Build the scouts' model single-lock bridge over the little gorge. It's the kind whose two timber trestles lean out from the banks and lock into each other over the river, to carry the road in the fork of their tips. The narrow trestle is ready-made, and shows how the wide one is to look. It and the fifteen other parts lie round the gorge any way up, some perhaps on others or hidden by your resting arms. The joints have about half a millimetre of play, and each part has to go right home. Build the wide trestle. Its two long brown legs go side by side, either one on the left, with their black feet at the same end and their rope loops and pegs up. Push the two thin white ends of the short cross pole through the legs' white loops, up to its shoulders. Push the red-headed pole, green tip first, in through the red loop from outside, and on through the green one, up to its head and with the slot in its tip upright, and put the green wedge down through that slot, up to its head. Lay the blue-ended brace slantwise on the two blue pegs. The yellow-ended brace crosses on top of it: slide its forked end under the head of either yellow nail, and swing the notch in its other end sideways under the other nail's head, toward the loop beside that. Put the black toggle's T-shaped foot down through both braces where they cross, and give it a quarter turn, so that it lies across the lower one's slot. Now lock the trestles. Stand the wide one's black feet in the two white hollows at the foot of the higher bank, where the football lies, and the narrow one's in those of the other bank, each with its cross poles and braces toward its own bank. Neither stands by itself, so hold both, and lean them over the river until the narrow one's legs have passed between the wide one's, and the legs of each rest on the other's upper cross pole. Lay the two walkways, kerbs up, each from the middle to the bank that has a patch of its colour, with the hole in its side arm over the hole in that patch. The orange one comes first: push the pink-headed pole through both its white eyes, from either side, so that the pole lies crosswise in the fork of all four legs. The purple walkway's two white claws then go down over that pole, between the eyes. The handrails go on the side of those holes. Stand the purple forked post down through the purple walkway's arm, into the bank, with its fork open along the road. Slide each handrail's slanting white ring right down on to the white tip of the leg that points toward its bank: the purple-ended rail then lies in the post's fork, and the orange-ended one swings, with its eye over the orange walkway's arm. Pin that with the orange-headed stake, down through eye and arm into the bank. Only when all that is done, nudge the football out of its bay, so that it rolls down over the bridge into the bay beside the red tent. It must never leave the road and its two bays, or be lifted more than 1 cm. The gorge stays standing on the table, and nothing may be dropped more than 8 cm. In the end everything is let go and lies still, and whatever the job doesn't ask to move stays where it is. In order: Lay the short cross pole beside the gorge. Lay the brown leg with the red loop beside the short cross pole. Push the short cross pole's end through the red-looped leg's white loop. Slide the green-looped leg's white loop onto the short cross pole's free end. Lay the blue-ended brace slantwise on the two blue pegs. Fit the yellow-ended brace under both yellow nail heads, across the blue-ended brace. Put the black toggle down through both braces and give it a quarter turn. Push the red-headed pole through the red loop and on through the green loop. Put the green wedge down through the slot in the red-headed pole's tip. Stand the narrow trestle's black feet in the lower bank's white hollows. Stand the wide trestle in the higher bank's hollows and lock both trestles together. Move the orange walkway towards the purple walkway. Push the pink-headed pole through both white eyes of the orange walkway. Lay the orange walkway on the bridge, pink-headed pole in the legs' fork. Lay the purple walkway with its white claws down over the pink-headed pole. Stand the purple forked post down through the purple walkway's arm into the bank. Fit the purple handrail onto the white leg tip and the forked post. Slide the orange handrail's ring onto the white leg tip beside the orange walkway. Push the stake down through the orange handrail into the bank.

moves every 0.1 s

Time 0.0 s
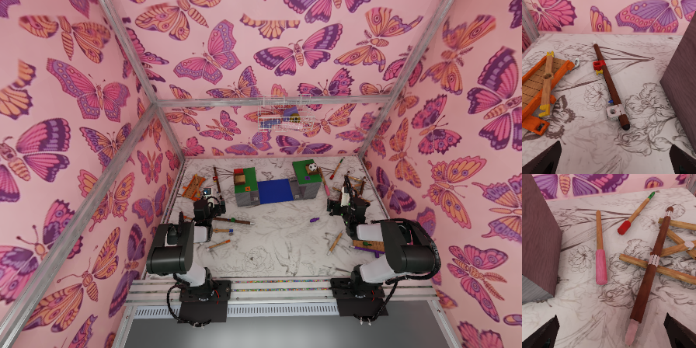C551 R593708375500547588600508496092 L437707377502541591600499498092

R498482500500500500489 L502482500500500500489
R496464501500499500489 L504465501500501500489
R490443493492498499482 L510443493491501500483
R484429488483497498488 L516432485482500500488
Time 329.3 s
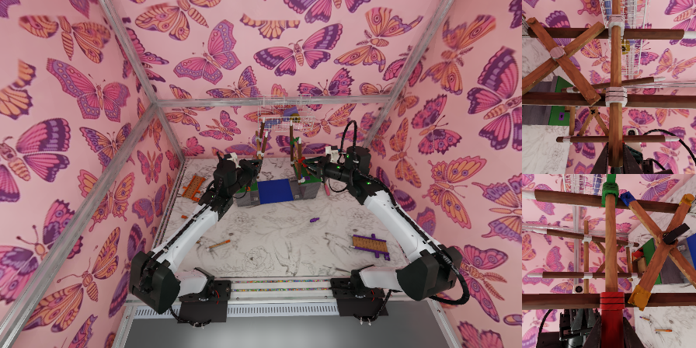C551 R538636373422524558527596497016 L498634375561510579514401501011

R504498508508505497490
R503499507508504497490
R503499506507504497490
R503499505506503498490
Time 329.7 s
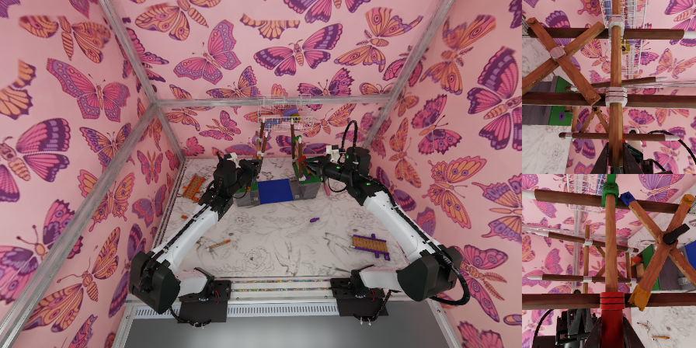C551 R539636374424523561529596500016 L498634375561510579514401501011

R502499504504502499490
R501499502
hold
hold
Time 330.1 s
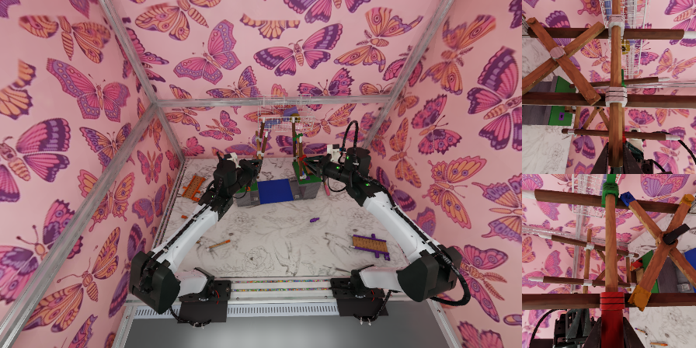C551 R539635375426521563530595503016 L498634375561510579514401501011

hold
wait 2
R492508497 L509512501499500501490
R485515495499499500490 L518524502498500502490
R484516495 L520528502498500503490
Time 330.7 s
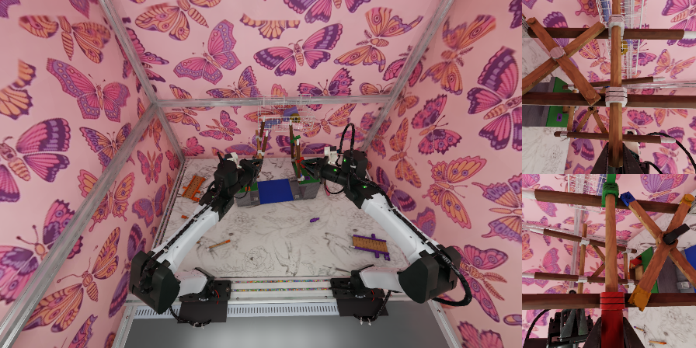C551 R536639373425522562531595503016 L500633375561508579514401499011

R485523500499500499490 L523539504497500504490
R487527506499502499490 L521547506497498505490
R490522507 L515540506497498504490
R493528511 L511543505498498504490
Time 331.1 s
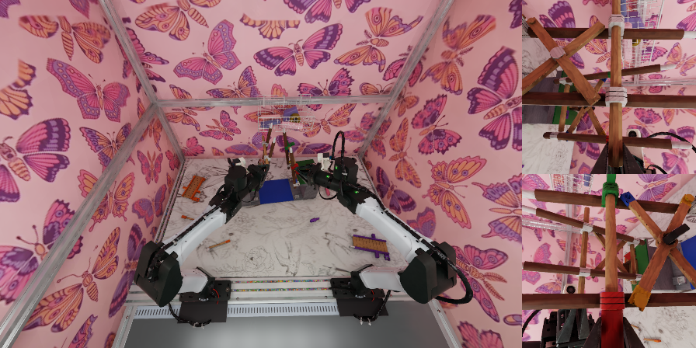C551 R532646372424524561532595503016 L506642375561510579516401501011

R495533514500502499490 L507544504500498503490
R495542516 L507553503500499504490
R494546516 L508559503499499505490
R494541516501501498490 L507556503499500504490
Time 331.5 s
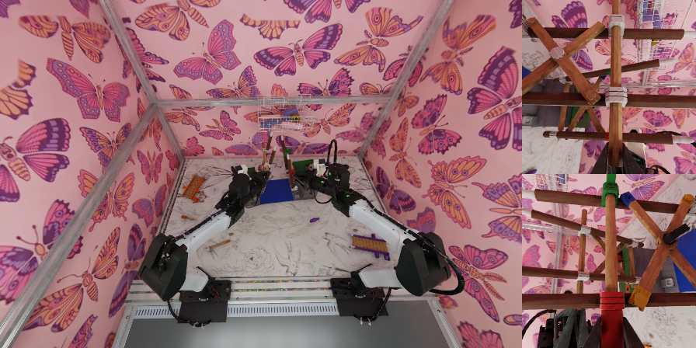C551 R531659375426526562533594501016 L507654376559512580518402502011

R495533514 L507548501500500503490
R496523512503500499490 L505537500
R499518512503501499490 L502531500502500503490
R501516512503501498490 L499527501501500503490
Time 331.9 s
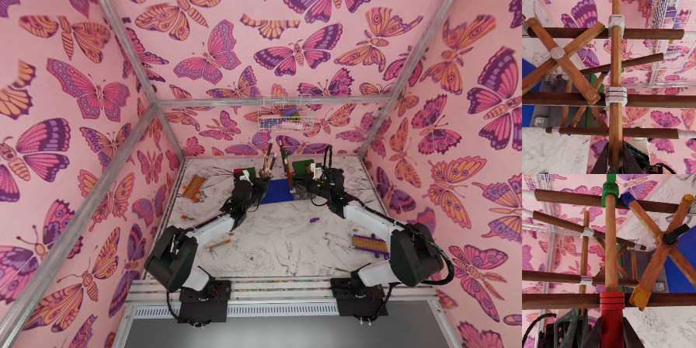C551 R530666377426526562535594503016 L507663376559512580518402501011

R503517512502502498490 L497527501500499503490
R504518511 L496529501499499504490
R503516509 L497528500498500504490
R503515509499501498490 L497528500498500504490
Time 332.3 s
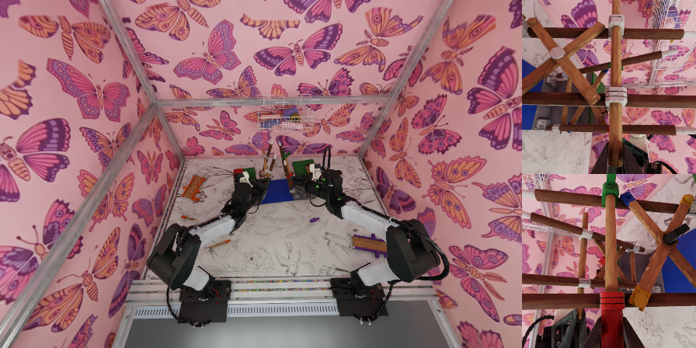C551 R530668378426525563535593504016 L507665377559510580518402499011

R503515509499501497490 L497528499498500504490
R502517508499501497490 L497530498498500504490
R501519508499501497490 L498531498498500505490
R502517507499501497490 L498529498497500504490
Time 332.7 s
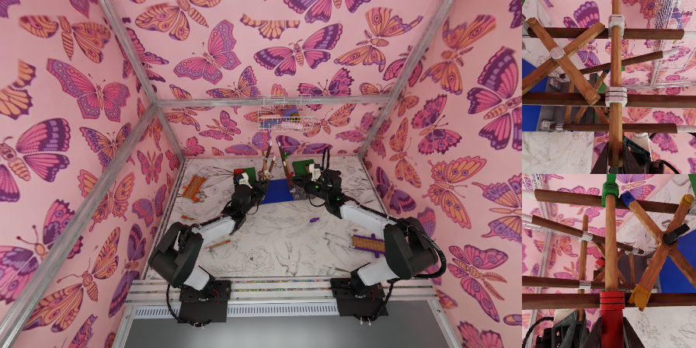C551 R530670379427526563537593505016 L506667377558510581518402499011

R502515506 L499525498497500504490
R502512506 L498522498497500504490
R502511506 L499522498497500504490
R502512505 L499522498497500504490
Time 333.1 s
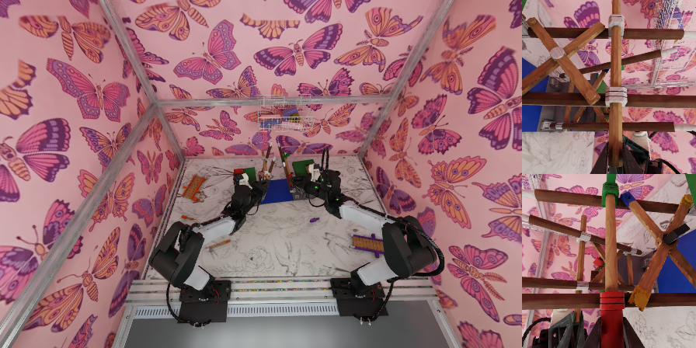C551 R530672380427527563538592506016 L506668377558510581519402498011

R502510504 L499522498497500504490
R502505503 L499521499497500504490
R501501502 L499514499498500503490
L500505500
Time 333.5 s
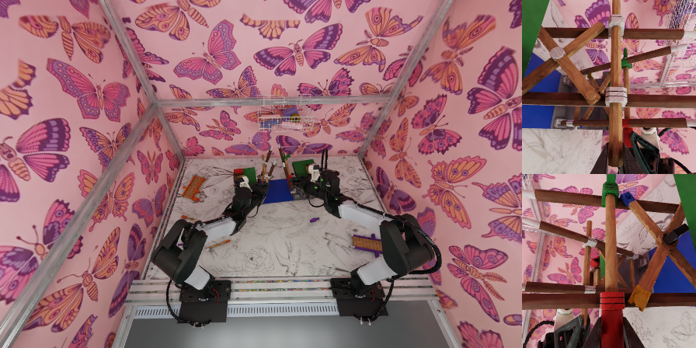C551 R530674380428528563539592504016 L506674376558514580522402501011

hold
hold
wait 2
R496501501501499497490 L501505499500501502490
R493502501502499494490 L502510498499501505490
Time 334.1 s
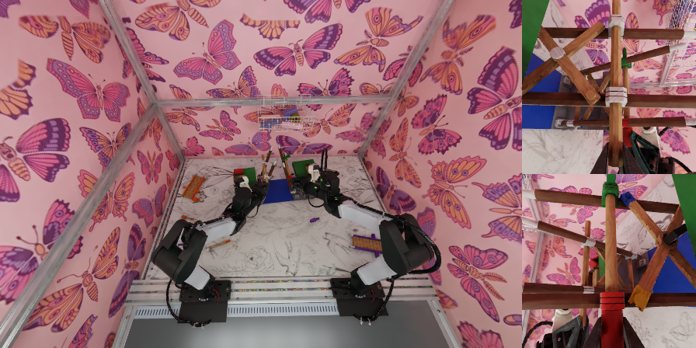C551 R530674381428529563540591504016 L506674376558514580523403500011

R492507501502499491490 L501515497499501507490
R492509501502500490490 L500518497498501509490
R493510500502500489490 L497513500499500510490
R494511500501500488490 L494507502499499510490
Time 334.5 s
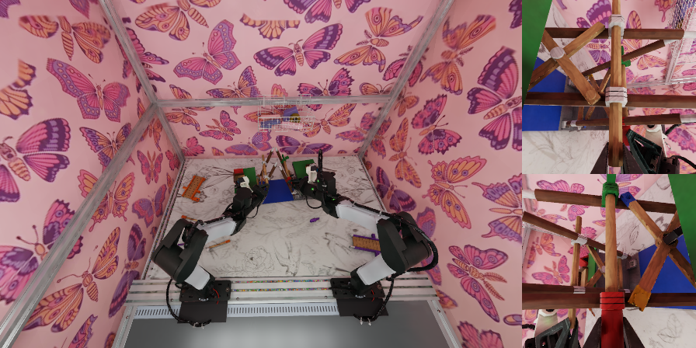C551 R529678381431534564549587506016 L506676376558516580529404499011

R496508500501500489490 L494510501498499509490
R497504501501500491490 L496511499497500508490
R498502500501500493490 L497510499497500506490
R498501500500500495490 L497510499497500506490
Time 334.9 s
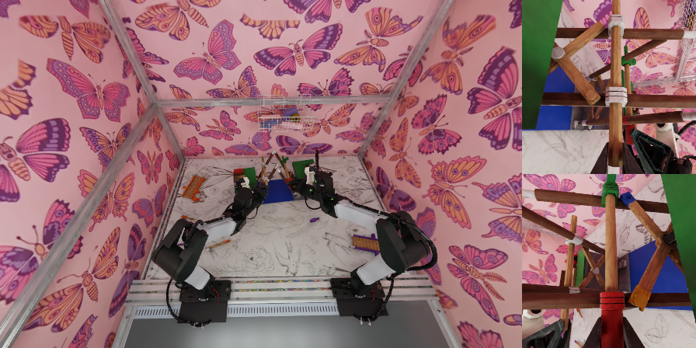C551 R529681381434539565556583507016 L505679376557521580535406499011

R497501500500500496490 L497510499496499505490
R497502500500499495490 L497509499496499504490
R497503499500499494490 L497507499497499503490
R498503499499499494490 L498505499497500502490
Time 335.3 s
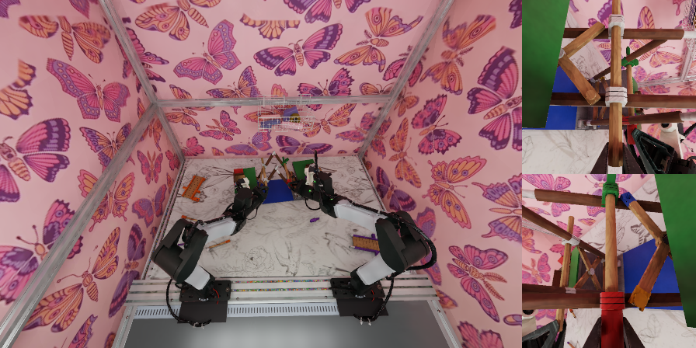C551 R530683381437542565560580507016 L505680376556523580537407500011

R497500499499499496490 L498504499498500502490
R496498499 L499504499498500502490
R496497499 L499504499498500502490
R495497499 L499503500
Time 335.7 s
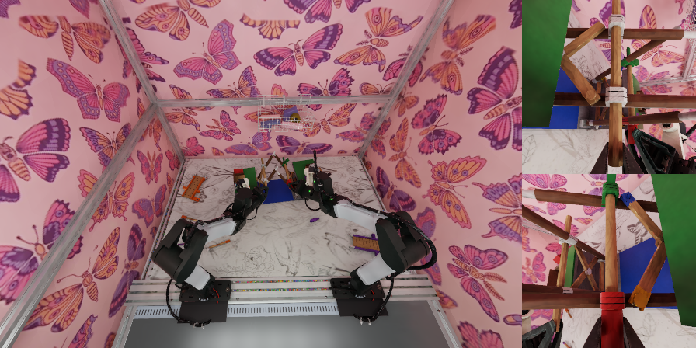C551 R530683381437543565562579507016 L505681375556524579539408501011

R495496499
R496497500
R498498500 L500497501
L500496501
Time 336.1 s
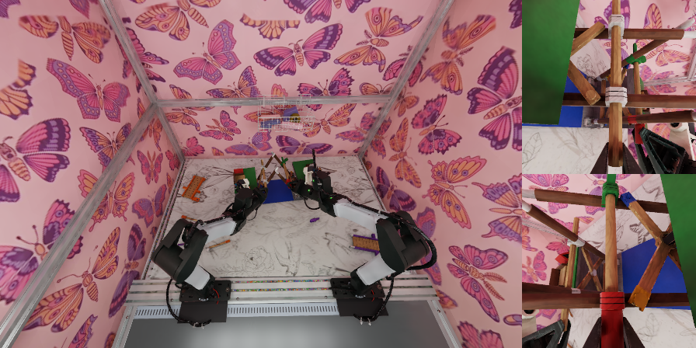C551 R529682381437544564562578507016 L504682375556526579540408503011

L500495501
L501495501
L501495501
L501495501
L501496500
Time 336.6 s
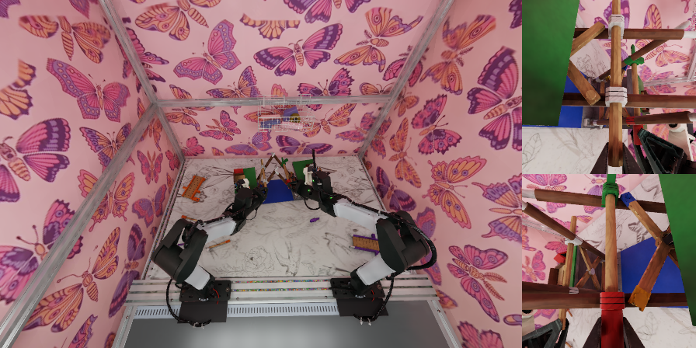C551 R529683380437544564562578507016 L504682375555526579540408503011

L501496500
L500497500
L500497500
R500503499 L502500499
R500505498 L502503498500500500490
R500508498499500499490 L503506497499500501490
R500509497 L502507498
R501510498 L502508498
R501510498 L503509498499500502490
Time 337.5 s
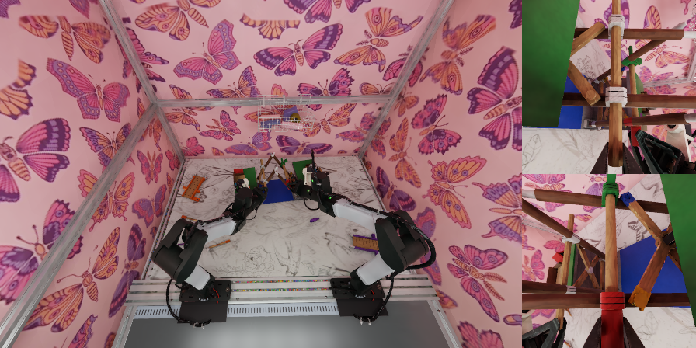C551 R528684380437545564562578506016 L504682376555526579540408503011

R501509499501501500490 L503509499500499502490
R501508500 L503508500
R501507499 L502508500
R502508498 L502509501
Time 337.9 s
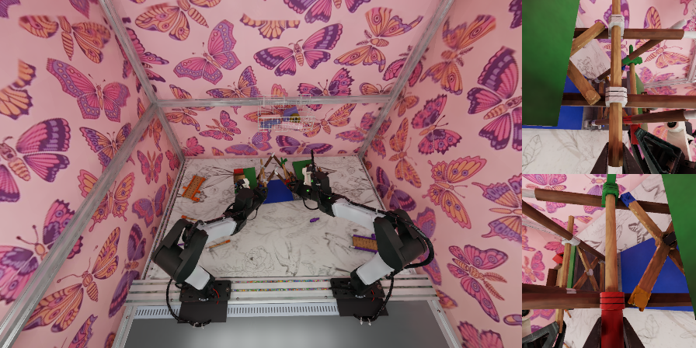C551 R528684381437544564562578507016 L504682376554526580540409503011

R503509497 L502509500
R503509497 L502509500
R503509496 L502508500
R502508497 L502508500
